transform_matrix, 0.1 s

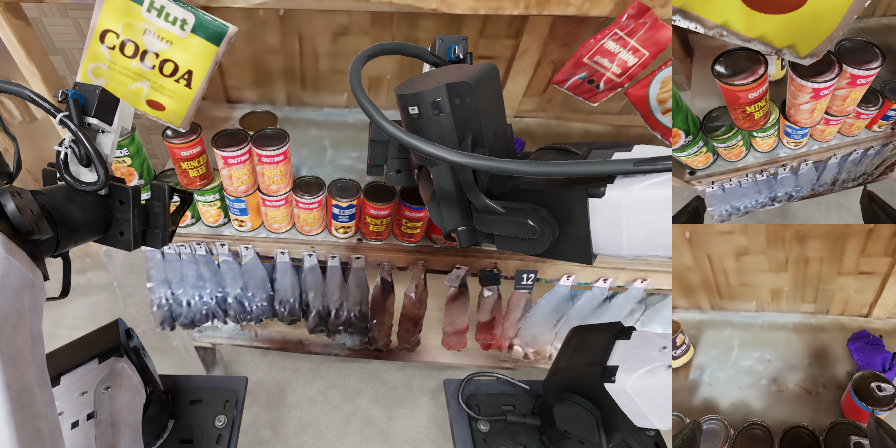R 282 -84 210, 95 1 -31, 0 -100 -1, 92. L 201 234 184, 83 -24 -50, -27 -96 1, 85. Camera -129 12 494, 67 1 -74, 2 -100 0
right matrix: 0.307 0.004 0.952 0.282 -0.005 -1.000 0.006 -0.084 0.952 -0.006 -0.307 0.210; gripper: 0.092
left matrix: 0.481 -0.272 0.834 0.201 -0.129 -0.962 -0.240 0.234 0.867 0.008 -0.498 0.184; gripper: 0.085

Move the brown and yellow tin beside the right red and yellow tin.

right matrix: 0.292 0.011 0.956 0.294 0.034 -0.999 0.002 -0.078 0.956 0.032 -0.292 0.200
left matrix: 0.391 -0.377 0.840 0.206 -0.201 -0.925 -0.322 0.253 0.898 -0.043 -0.437 0.209; gripper: 0.086
